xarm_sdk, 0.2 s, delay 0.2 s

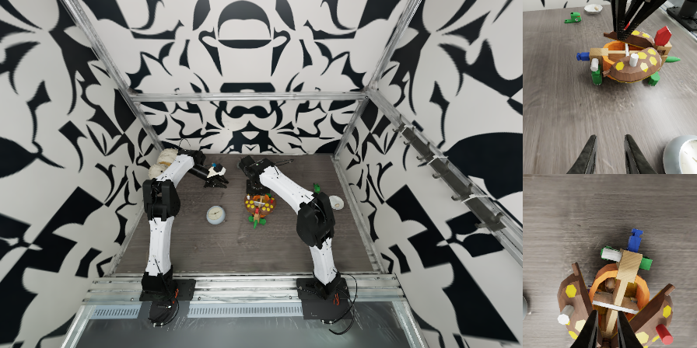R 373 -49 131, 26 1 -97, 3 -100 0, 17. L 429 118 120, -20 -83 -52, -97 22 1, 24. Camera -54 -57 801, 63 -1 -78, -1 -100 1
right.set_servo_cartesian([373.1, -49.1, 131.1, 179.9, -14.8, 1.6])
right.set_gripper_position(161)
left.set_servo_cartesian([429.0, 117.8, 119.8, 178.8, -58.9, -101.8])
left.set_gripper_position(223)

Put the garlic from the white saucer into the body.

right.set_servo_cartesian([388.7, -80.1, 139.6, 179.7, -13.8, -2.0])
right.set_gripper_position(228)
left.set_servo_cartesian([428.9, 117.9, 119.7, 178.8, -58.8, -101.8])
left.set_gripper_position(225)
